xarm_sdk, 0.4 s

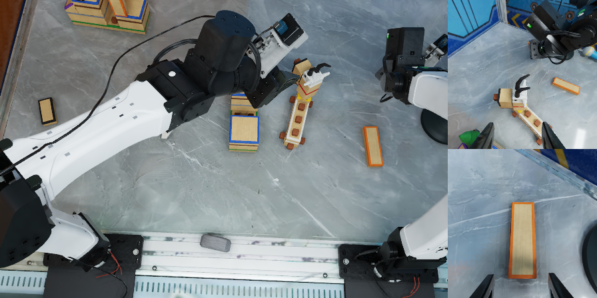R 418 -376 44, 46 -51 -72, -75 -67 0, 49. L 316 -59 230, 44 -75 -49, -87 -50 0, 47. Camera -30 42 792, 32 0 -95, 4 -100 1
right.set_servo_cartesian([417.8, -376.1, 44.0, -179.7, -43.5, -48.5])
right.set_gripper_position(442)
left.set_servo_cartesian([316.2, -58.8, 230.4, -179.6, -60.8, -60.4])
left.set_gripper_position(419)

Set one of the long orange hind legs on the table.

right.set_servo_cartesian([418.8, -379.3, 46.0, -179.6, -44.4, -49.2])
right.set_gripper_position(444)
left.set_servo_cartesian([316.3, -59.0, 230.4, -179.7, -60.8, -60.2])
left.set_gripper_position(428)
